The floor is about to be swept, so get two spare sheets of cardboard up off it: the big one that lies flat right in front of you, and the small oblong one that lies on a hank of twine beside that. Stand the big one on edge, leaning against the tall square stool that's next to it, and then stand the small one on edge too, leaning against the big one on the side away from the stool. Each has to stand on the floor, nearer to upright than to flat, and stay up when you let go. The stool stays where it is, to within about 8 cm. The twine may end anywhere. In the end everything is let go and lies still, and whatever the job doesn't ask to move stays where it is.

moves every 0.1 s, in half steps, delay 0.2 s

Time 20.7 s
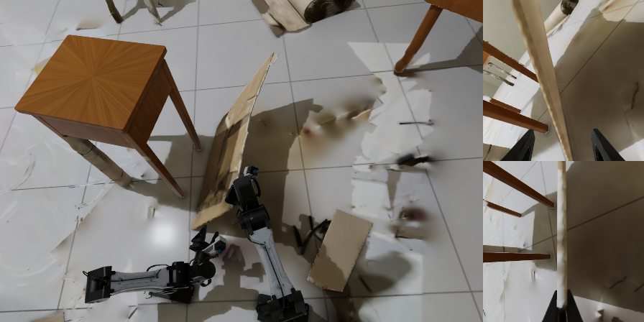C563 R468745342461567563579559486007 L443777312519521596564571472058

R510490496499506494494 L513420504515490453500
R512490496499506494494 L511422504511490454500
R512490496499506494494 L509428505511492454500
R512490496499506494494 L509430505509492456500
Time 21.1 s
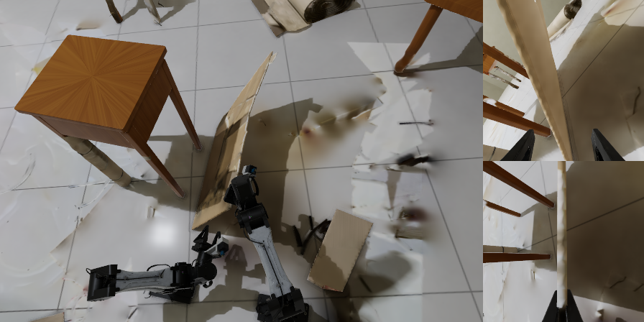C563 R468745342461568562580558486007 L444776312519517597564572475058

R512492496501506494494 L509430503509492456500
R510496498501506496494 L509436503508494458500
R506498499 L511442502506496461500
R506498499 L512452502505498467500
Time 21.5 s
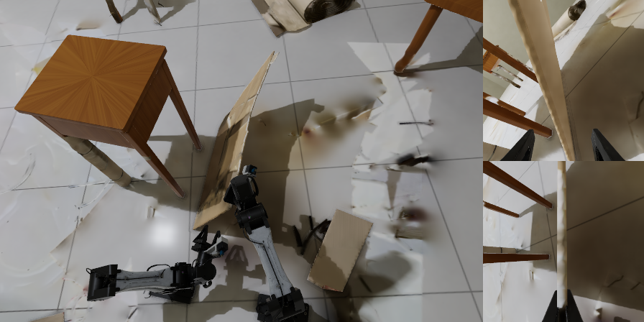C563 R468744342463569563581557485007 L444774312517514597567571478058

R506496499 L511464502502500475500
R506496501 L508478501501500482500
R506496499 L506488499500502488500
R504496499 L504496499501502492500
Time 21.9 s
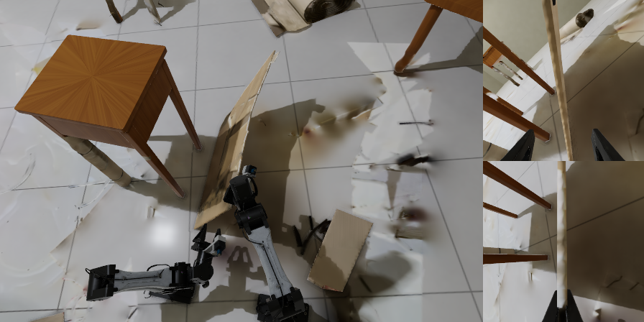C563 R469744342465569563582556485007 L445768312517510598575563481058

R502496498
R500496498
L500508500
L500508500
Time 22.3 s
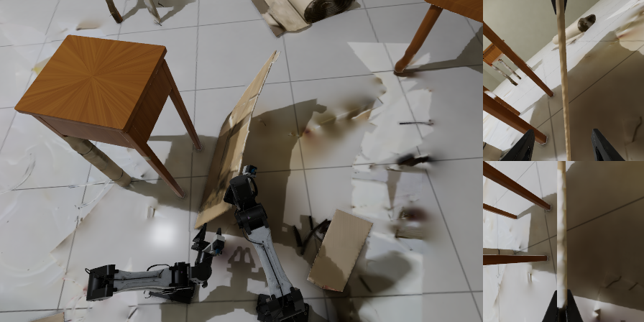C563 R469744342465569563582555484007 L446766312517508598579558481058

L500510500499502506500
L500510500499502506500
L500510500
L500508500
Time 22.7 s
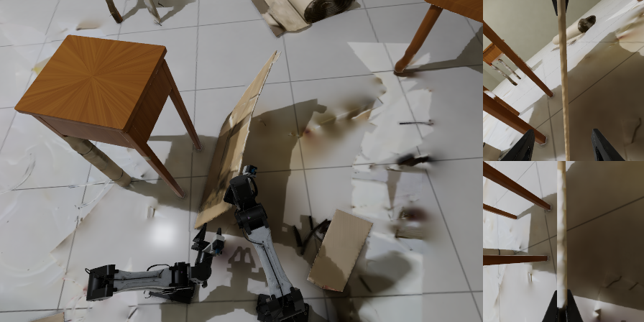C563 R469744342465569563581556484007 L446766312518508598579558481058

L500506500
hold
hold
hold
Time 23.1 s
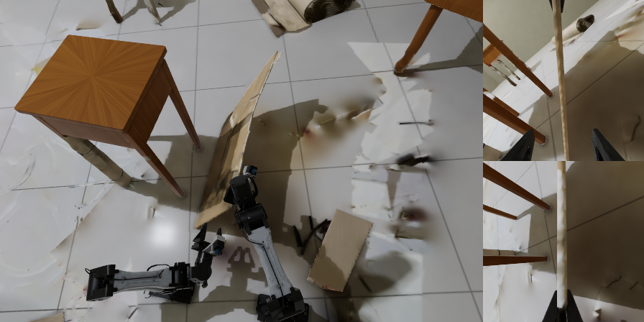C563 R469744342466569564581556484007 L446767312518508598578559480058

hold
hold
hold
L503500522500498498500
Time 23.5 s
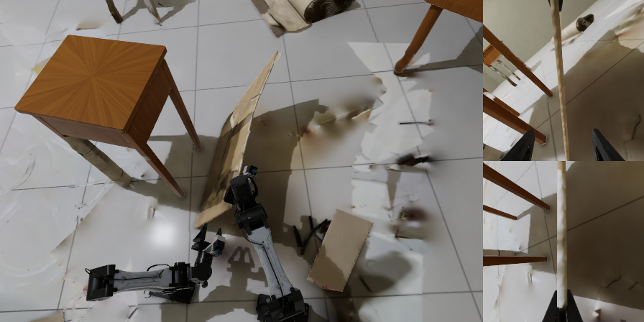C563 R469744342466569564581556483007 L446767312518509598578559480058

L509498543
L516496562499496496495
L523490565501500492495
L530480564502504488492
L535468565505504483495
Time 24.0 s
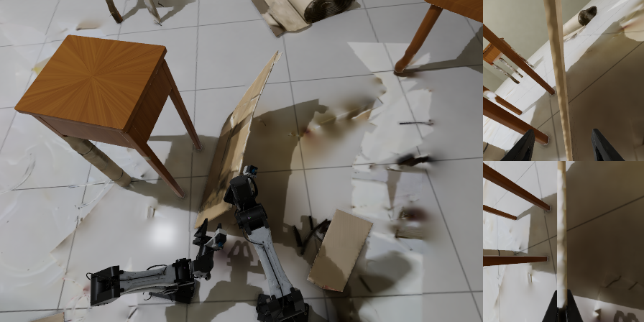C563 R469744342466569564581556483007 L446770319514511598576563482057

L534460545507506481476
L528460524507506481478
L522462509507506483488
L515466506506502485500
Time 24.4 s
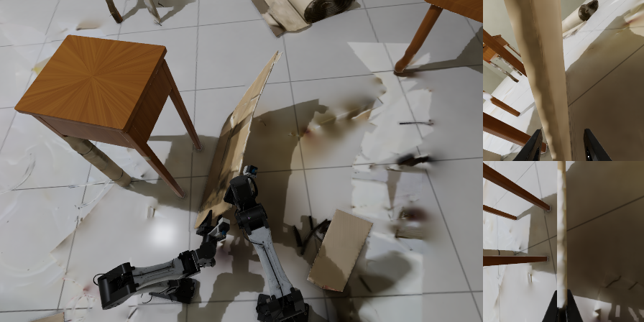C563 R469744342466569564581556483007 L448771328514513598576562481033

L511468506504502487500
L509470507504500489500
L507476505505500491468
L501486504503498493468
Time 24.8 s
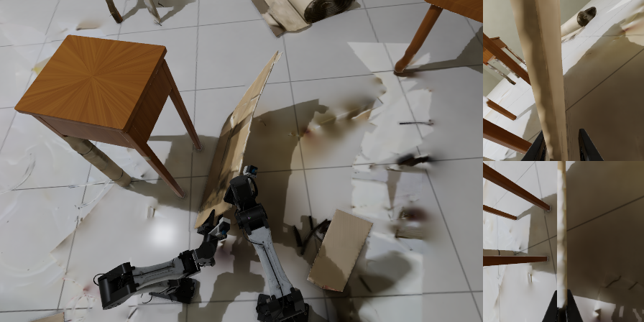C563 R469744342466569564581556483007 L449769328516511598578560481033

L498494502502500498487
hold
hold
hold
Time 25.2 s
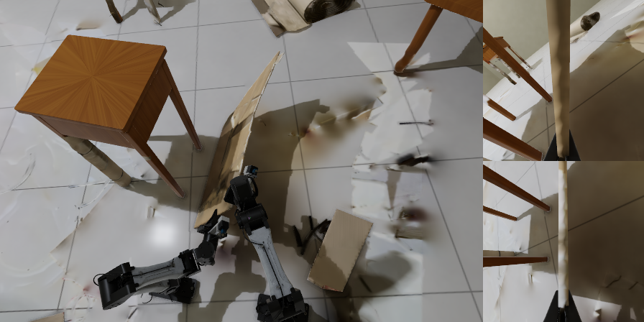C563 R469744342466569564581556483005 L450767329515509598581557483005

R498502500500496500531
R498502500500496500531
R500504498498498500521
R499516494492502501500
R499520496490502500500
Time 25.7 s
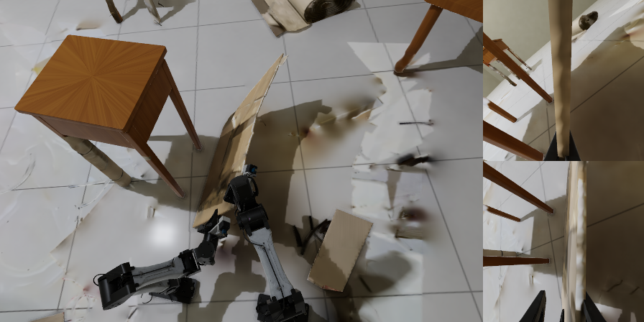C563 R469741342465566566582556487035 L450767329516509598579559482005

R501520496490502502500
R516496483490502502508
R528472471490502502508
R537452464492502499505
R548444456493502497508
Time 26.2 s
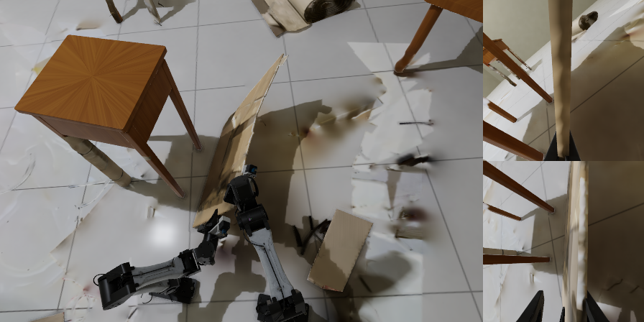C563 R469740341464567565581557487040 L450767329516509598579559482005

R552450445491502493508
R544470448489500492500
R549508450485502480500
R555544451479502469500
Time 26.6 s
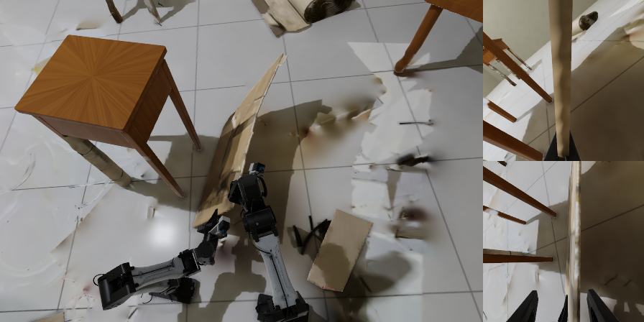C563 R476728337465565567580558486050 L450767329516509598579558482005

R565572453475506459500 L487496506498500490496
R576582458474510453500 L474490512496500485496
R582590457474512449500 L462486518495502479496
R584590458475512447500 L460488518493504479496
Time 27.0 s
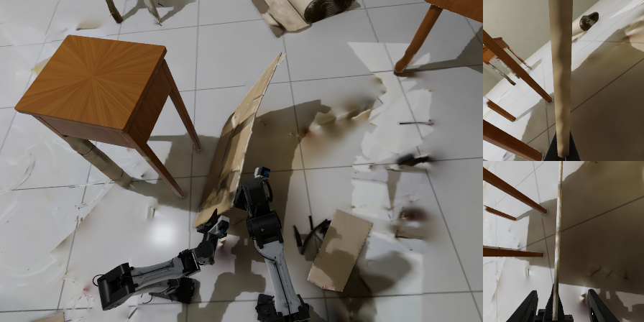C563 R482729331472572564586549483050 L449766329516509598581556482005

R586588458475512445500 L462492516493506479496
R589584460477512445500 L464494516493506479496
R589580460477512445500 L464498516493506479496
R591578459477514445500 L464500514491506479496
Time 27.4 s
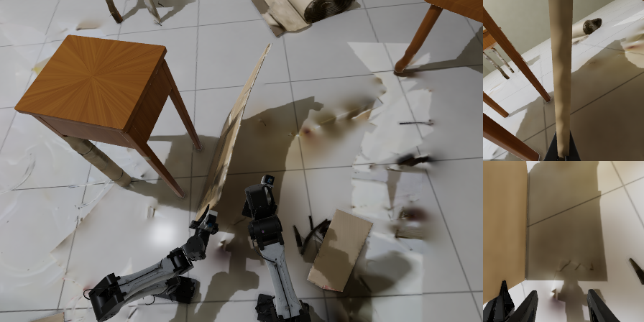C563 R492739326491581557593527476050 L442763332517509598588543480005

R590576457479514445500 L461502512491506479496
R590574457479514445500 L461506510490506477496
R590570457479512445500 L461508510490508477496
R591564461481512444500 L461510510490508477496
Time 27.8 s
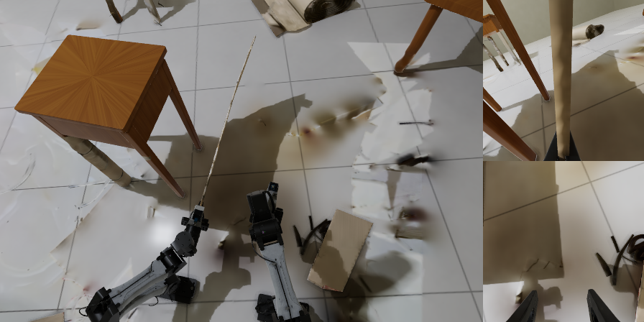C563 R502750320512586550596504471050 L434760335518510598594529480005

R591562463483512444500 L463512508488508478496
R589562464483512444500 L467512507489508480496
R589558464483512444500 L469518507489508480496
R589556464483512444500 L469522509489508482496
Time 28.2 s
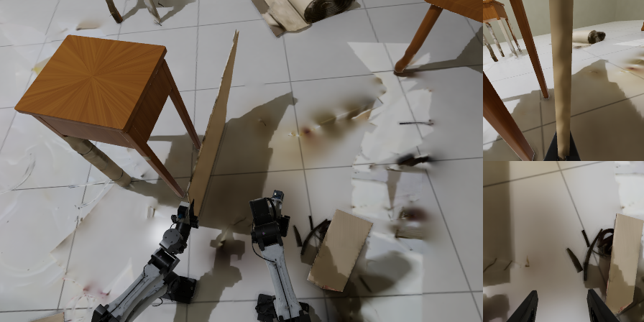C563 R513760315533585541593479468050 L425759337520510598597513479005

R589554462485512444500 L469526509489508482496
R589552460485512444500 L469528509489508482496
R587550460485512444500 L471532509489510480496
R587548462485512444500 L471534509489510480496
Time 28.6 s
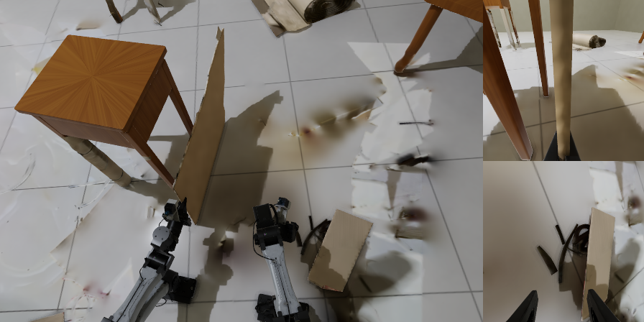C563 R523770310553578533584457467050 L417759339520510597598498480005

R585548462483512442500 L477534508489510482496
R583546462483512442500 L483530505489510483496
R579548463483510444500 L486528504492510487496
R576552466484508448500 L490530504492510487496
